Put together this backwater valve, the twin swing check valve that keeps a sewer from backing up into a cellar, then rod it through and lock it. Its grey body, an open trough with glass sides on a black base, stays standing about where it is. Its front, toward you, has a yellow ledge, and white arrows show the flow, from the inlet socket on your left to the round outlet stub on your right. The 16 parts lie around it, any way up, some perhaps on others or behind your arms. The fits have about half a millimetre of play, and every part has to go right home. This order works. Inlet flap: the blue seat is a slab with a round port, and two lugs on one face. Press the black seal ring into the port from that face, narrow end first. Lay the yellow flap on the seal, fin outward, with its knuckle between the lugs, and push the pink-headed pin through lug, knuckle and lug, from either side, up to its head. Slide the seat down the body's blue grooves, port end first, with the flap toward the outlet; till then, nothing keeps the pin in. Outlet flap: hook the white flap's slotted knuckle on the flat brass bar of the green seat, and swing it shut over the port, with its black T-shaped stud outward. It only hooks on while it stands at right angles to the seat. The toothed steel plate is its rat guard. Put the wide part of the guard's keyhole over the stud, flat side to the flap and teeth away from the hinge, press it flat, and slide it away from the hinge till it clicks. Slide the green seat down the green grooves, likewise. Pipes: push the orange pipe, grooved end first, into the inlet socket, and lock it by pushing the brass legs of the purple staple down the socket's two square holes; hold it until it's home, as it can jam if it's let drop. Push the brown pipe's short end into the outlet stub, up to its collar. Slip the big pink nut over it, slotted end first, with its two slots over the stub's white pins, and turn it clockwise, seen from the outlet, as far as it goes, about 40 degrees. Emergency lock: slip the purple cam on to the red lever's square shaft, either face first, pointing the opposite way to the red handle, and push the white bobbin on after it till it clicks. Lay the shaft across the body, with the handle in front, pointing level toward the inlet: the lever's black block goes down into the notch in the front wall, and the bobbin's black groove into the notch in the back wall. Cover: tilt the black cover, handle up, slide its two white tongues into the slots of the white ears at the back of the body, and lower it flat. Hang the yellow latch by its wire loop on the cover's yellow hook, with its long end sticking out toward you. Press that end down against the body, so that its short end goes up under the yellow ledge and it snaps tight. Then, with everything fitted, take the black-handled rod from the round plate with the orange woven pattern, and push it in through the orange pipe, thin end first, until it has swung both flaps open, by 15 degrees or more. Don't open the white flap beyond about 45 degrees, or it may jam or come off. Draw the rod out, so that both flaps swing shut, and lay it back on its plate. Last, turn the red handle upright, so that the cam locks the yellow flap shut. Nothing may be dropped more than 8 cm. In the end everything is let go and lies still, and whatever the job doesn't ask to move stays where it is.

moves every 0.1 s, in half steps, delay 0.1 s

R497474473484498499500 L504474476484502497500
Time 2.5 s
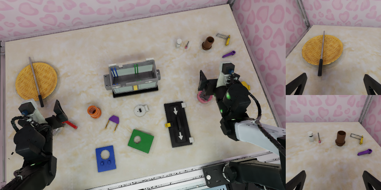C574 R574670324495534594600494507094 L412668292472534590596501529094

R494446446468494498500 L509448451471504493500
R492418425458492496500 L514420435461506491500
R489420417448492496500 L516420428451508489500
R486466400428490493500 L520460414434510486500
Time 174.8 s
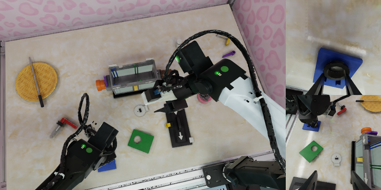C574 R511647285431571484470492595055 L466689244499600496590502543034

L501518508
L499516506
L501512508
L499512506
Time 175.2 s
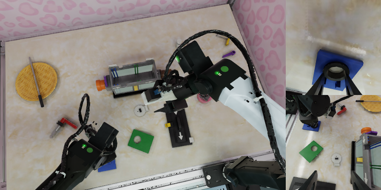C574 R511647285431571484470492595055 L466690244499600496590502543034

L499510506
L499510506
L499510506
L499510506
L499510506
L499510506
L499510506
L499510506
L499510506
L499510506
L499500506
L499488506
L499478506
L501466508
L501466508
L502470511
L504476513
L504478513
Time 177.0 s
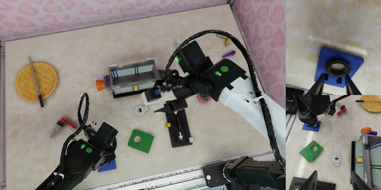C574 R511647285431571484470492595055 L466688244499600495590503543034

L505478515507500497500
L505478515507500497500
L505482515507500497500
L502490509
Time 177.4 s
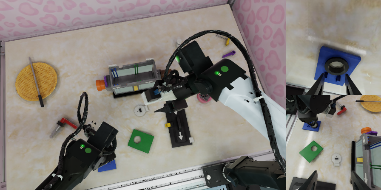C574 R511647285431571484470492595055 L466687245499600497590502543034

L500496502
hold
hold
hold
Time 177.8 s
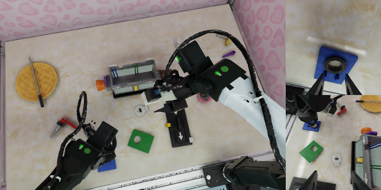C574 R511647285431571484470492595055 L466686245499600497590502543034

hold
R517504505496516501509
R535510511491530502509
R551518511487544502505
R557512513487550504500
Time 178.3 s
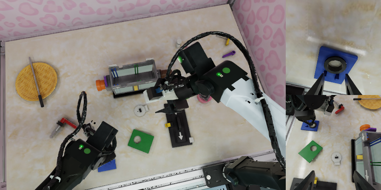C574 R514649286430570487477495597064 L466686245499600497590502543034

R552508516489552504500
R551510520491552504500
R553516522489554502500
R557518523490556500500
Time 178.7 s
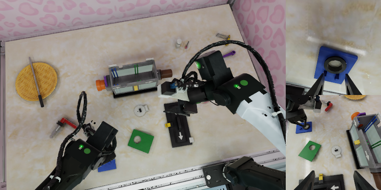C574 R522650287426568499500502600064 L466686245499600497590502543034

R558518525490556500500
R560520527490558498500
R560522529490558498500
R560524527490558498500
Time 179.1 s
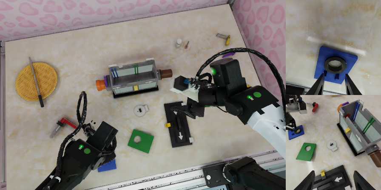C574 R530653289427567513526510596064 L466686245499600497590502543034

R562522528490558498500
R564522528490558498500
R564522528490558498500
R564524528490560498500
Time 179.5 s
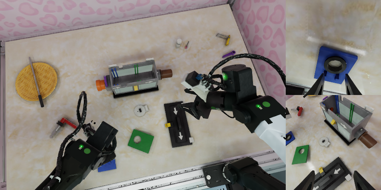C574 R538655291431568526549517586064 L466686245499600497590502543034

R566524527490560498500
R568522529490560498500
R568522529491560496500
R568524527491560496500
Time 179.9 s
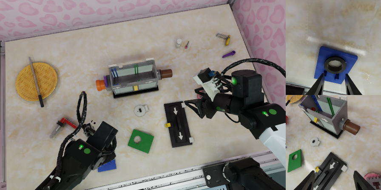C574 R546658293439570537569524568064 L466686245500600498590502543034

R569524525491560496500
R573524526491560496500
R573522526493560497500
R573522526493560497500
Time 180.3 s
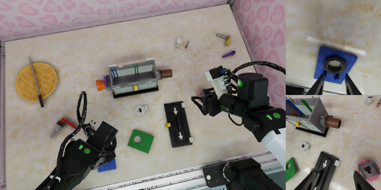C574 R553661295448573545582528550064 L466686245500600498590501543034

R573522524493562497500
R575522524493562497500
R577522524493562497500
R577522523493562497500
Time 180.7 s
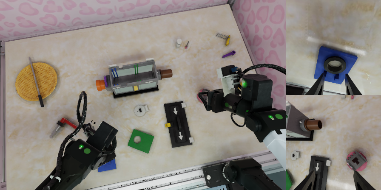C574 R563664298462577552592532521064 L466686245500600498590501543034

R577522523493562497500
R578526521491562496500
R578528521489562494500
R578526521491560494500
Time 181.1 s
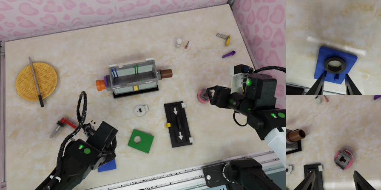C574 R571667300475580554594533494064 L466686245500600498590501543034

R580522521491562494500
R581514523493562493500
R580508527495562493500
R580504529497562493500
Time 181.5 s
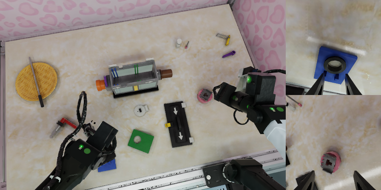C574 R580672301488586550589532467064 L466686245500600498590501543034

R581504525496562491500
R581506523496562491500
R581506521494560491500
R582508517493562493500
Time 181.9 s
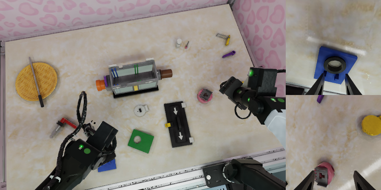C574 R588675305500589546577530443064 L466686245500600498590501543034

R583508513491562492500
R580510509489560492500
R564504504492546490500
R559504499492542488500
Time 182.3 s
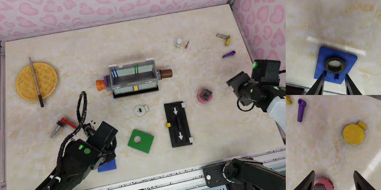C574 R597677308510591540559527424064 L466686245500600498590501543034

R556504496492540488500
R559506499492540488500
R552504495494532489500
R546502494494528489500
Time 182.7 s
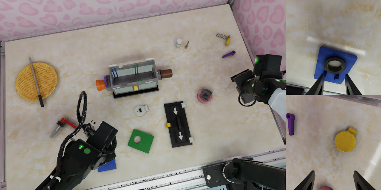C574 R601679310515593534546524415064 L466686245500600498590501543034

R542500494494526487500
R543500496492526486500
R544502494492526486500
R546502492492526486500
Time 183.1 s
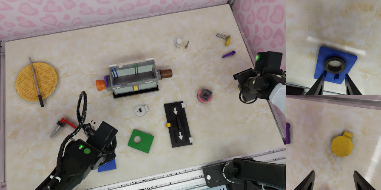C574 R604679310517594531539522411064 L466686245500600498590501543034

R545502490492524486500
R539500489494518487500
R533496488496514487500
R529496487496510487500
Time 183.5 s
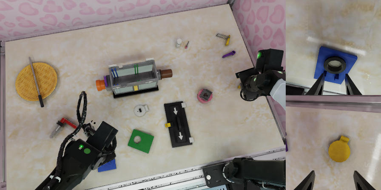C574 R606680311519594527532520407064 L466686245500600498590501543034

R527496489496510487500
R527496489496508487500
R527494489497508485500
R524494492496506487500
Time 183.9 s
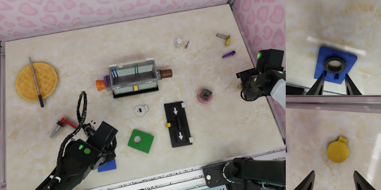C574 R607680310520594526530520407064 L466686245500600498590501543034

R518496493498506489500
R511496496499504494500
R506498499
hold
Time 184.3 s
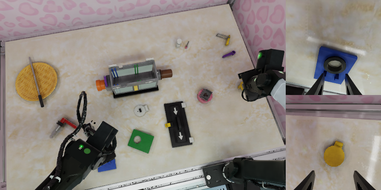C574 R610680309525594525529517406064 L466686245500600498590501543034

hold
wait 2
R501512504
R507524507
R510536512
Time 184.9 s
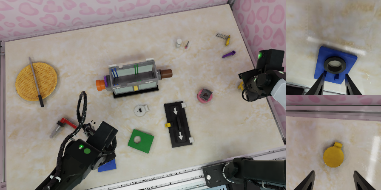C574 R610680309526593524528517406064 L466686245500600498590501543034

R510544514
R504536511
R502532509
R501532506
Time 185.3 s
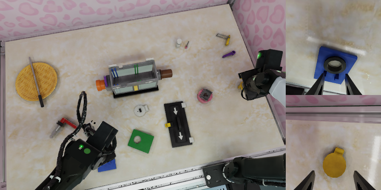C574 R612684312527593524526517405064 L466686245500600498590501543034

R502534502
R500536500
R498534500498494502500
R496528499498494502500
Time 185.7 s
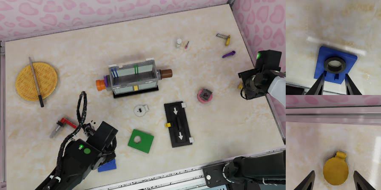C574 R613687313527593525526518405064 L466686245500600498590501543034

R496528499498494502500
R496530497498494502500
R496528497498494502500
R495524495498494502500
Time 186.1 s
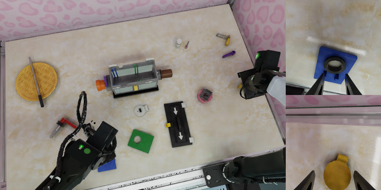C574 R614688314527593525526518405064 L466686245500600498590501543034

R495520495498494502500
R493518493498494502500
R493518493498494502500
R494518491497494504500
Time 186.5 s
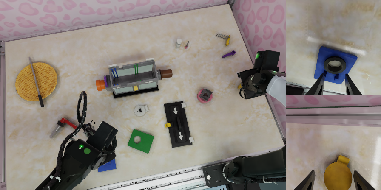C574 R614689314527593525526518405064 L466686245500600498590501543034

R493516493497494504500
R494510499
R494506501
R496502501
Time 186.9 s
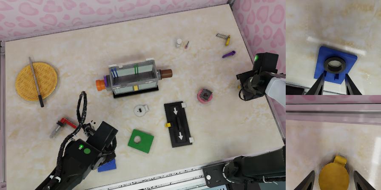C574 R614691313526593524528517405064 L466686245500600498590501543034

hold
hold
hold
hold
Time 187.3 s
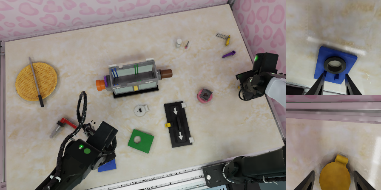C574 R613691313525593525529517406064 L466686245500600498590501543034

R500500500500502500470
R500500500500502498470
R500500498500502498484
R500500500500502500491
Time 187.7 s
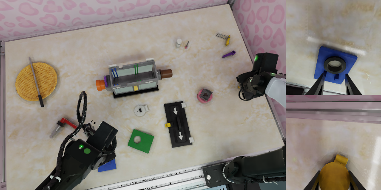C574 R613691313525594525529517406045 L466686245500600498590501543034

R500498500500502500491
R500498500500502498491
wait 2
R504500499
R504498499
hold
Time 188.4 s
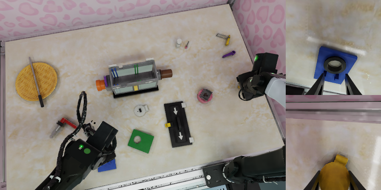C574 R613691313525593525528518406045 L466686245500600498590501543034

R502482498 L515494517509512496486
R502464498 L530486534518524491485
R481444494497496507490 L544480547525534486492
R458424494495494513490 L553474557530538483500
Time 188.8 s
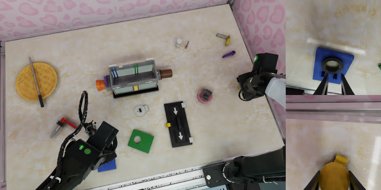C574 R613691312526594523528516405045 L468685247501600500593499538020

R461426501499494514490 L540480546525530486500
R436442496496492522490 L539480544523528486500
R417460485490490531490 L539480544523530486500
R408468481488488534490 L541478544523530486500
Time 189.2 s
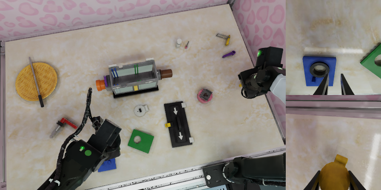C574 R608683311521595521529515405045 L473683252508599510597490523020

R402462482489488537490 L546476547526532482500
R400458481491490539490 L550474550528532483500
R403456484491490537490 L548474548526530482500
R400456481491490539490 L550472550526532480500
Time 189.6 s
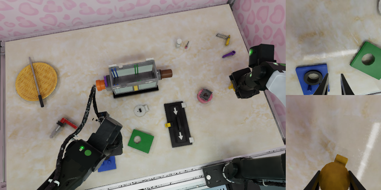C574 R596680308506599515532513406045 L477681257515597517598484508020

R398454479491490539490 L554470551528532479500
R400456479491490539490 L552470550528532481500
R398454479489490539490 L553470553528532481500
R396452479488490541490 L555468555528534479500
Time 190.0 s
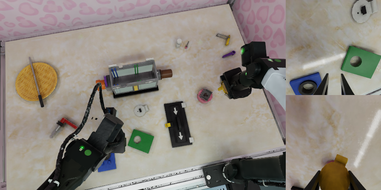C574 R583677306491599509534512407045 L482678261523594524597478492020

R398454477488490541490 L555470553528532481500
R397456475486490542490 L553472555528532481500
R395456472484490542490 L553474557528532481500
R399458475484490540490 L551474556528530481500
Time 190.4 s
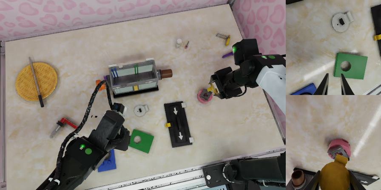C574 R570673304476597504537514408045 L488676266533590529593473475020

R397460473484490542490 L552470559528532479500
R396462470482490541490 L554468559530534479500
R402462472482492541490 L553466557530532479500
R397460473482490541490 L554464559531532477500
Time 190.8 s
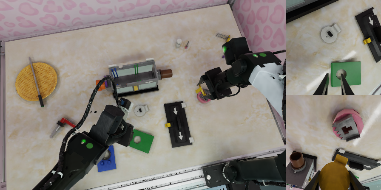C574 R556669301461592498540515410045 L493674271543585531587471460020

R395458472480490543490 L558462560531534477500
R399458475480490541490 L558462562531532477500
R397456473480490541490 L561458564533532478500
R397456473480492541490 L565454565533534478500
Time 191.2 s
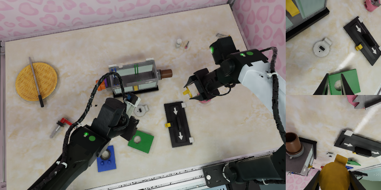C574 R543666298449585490543515411045 L499671277552579532578470446020

R397456473482492541490 L567452567533534478500
R395464474481490547490 L565452567535538476500
R398472479480490551490 L560456562535540476500
R419476485484492544490 L548464548530532479500
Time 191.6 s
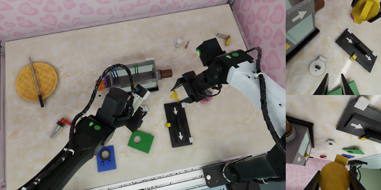C574 R532663294439578482544514412045 L506668283561573532569471433020

R441494489488494534490 L540466536528530479500
R459506488489496524490 L534468527528530479500
R466518488490496519490 L529470528528528479500
R470520486491496517490 L525472529526526480500
